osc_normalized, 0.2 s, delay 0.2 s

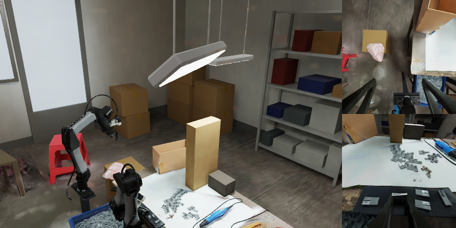R 173 -165 29, 92 -5 -38, -3 -100 6, 27. L 276 354 296, 46 0 -89, -2 -100 -1, 93. Camera -526 -1172 1089, 62 70 -35, 75 -67 0

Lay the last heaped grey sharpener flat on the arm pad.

[0.003, 0.005, -0.018, 0.008, 0.000, 0.001, 0.50, 0.000, 0.000, 0.000, 0.000, 0.000, 0.000, -1.00]
